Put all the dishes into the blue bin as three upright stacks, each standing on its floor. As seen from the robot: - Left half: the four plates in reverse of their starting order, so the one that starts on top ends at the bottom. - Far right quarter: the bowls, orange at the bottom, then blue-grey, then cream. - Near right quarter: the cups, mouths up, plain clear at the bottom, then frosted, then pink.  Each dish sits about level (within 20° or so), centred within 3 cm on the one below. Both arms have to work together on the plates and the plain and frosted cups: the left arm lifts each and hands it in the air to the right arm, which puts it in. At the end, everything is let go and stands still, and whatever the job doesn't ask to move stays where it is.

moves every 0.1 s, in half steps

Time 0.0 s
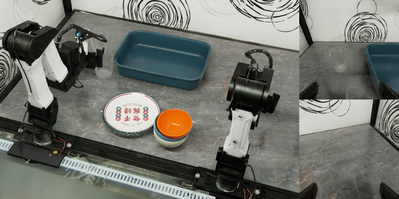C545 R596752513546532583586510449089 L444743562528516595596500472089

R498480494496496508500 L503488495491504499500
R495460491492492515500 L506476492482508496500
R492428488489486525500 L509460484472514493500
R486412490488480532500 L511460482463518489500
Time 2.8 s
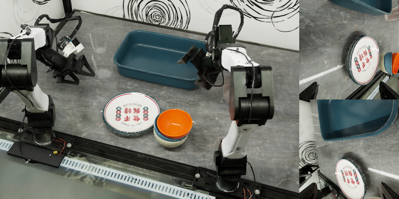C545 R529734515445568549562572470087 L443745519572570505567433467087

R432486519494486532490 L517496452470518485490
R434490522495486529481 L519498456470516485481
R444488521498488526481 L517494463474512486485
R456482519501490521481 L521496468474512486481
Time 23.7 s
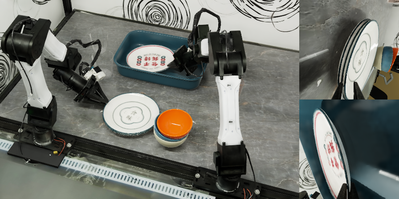C545 R517765561435563541551577463004 L459765510579557478555418485016

R496496508505496503497 L498504501
R496496506
R496496506
R496494506
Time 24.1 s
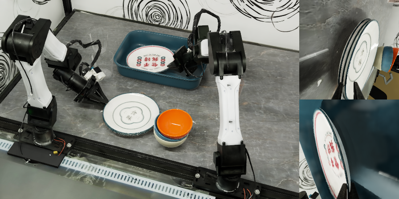C545 R517766561435563541552577463004 L459765510579557477555418486016

R496490506
R495488504
R495490504
R497490503
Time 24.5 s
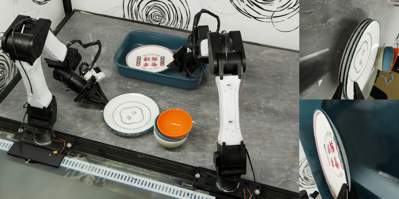C545 R517766561434562541551578464004 L459765510579557478555418486016

R497492505
R499494504
R499496503
hold
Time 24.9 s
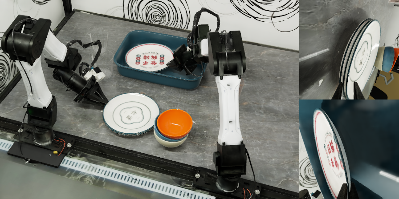C545 R516765562433562542551579466004 L459765510579557478556418486016

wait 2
R502508499 L500500500
R502516499 L500502500
R502522499 L501502497
R499526498 L504502494500504500500
R501520497 L506502492
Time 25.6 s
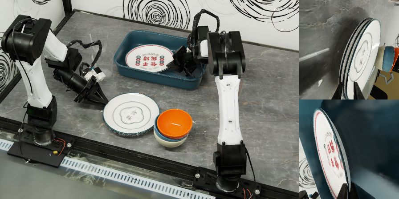C545 R516767562433561542551579466004 L459765510578557477556418485016

R501514496 L506502492500506500500
R501510496 L506500492
R500508494 L506500492502506499500
R502510493497502499515 L506500492502506499500
